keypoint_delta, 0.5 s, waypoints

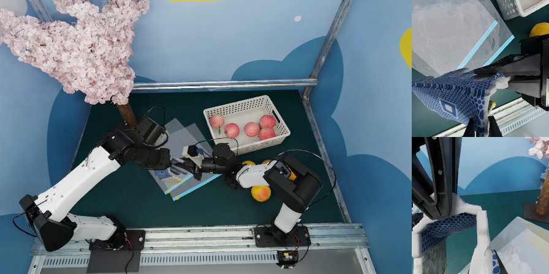R -114 791 422, -98 12 13, 13 1 99, 7. L -145 737 391, 36 90 23, 92 -32 -21, 9. Camera 966, -1 83 56, 100 2 0

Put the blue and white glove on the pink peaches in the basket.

R500500501500499507499499493 L499500500534488492467512507
